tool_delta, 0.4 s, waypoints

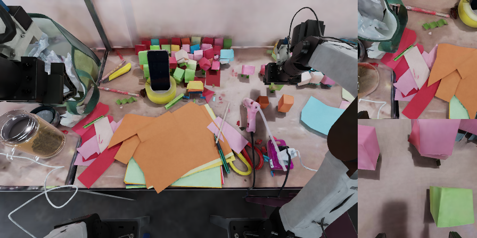R 355 483 424, 13 89 43, 99 -10 -9, 53. L -256 268 206, 0 90 44, 100 1 0, 92. Camera 571, 1 88 47, 100 -1 0

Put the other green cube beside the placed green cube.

R525362464504501504501 L500500500500500500500
